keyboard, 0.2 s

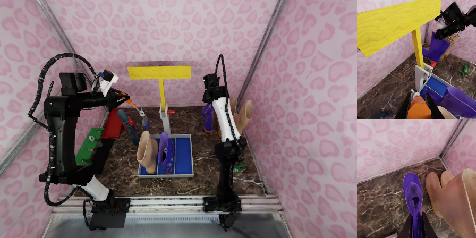R 197 580 623, 25 73 64, 94 -2 -35, 13. L -243 407 462, 74 39 55, 60 -1 -80, 20. Camera 889, -2 78 63, 100 2 0

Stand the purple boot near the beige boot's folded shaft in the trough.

R> a4 r1 s6 e1 x13 L> x20
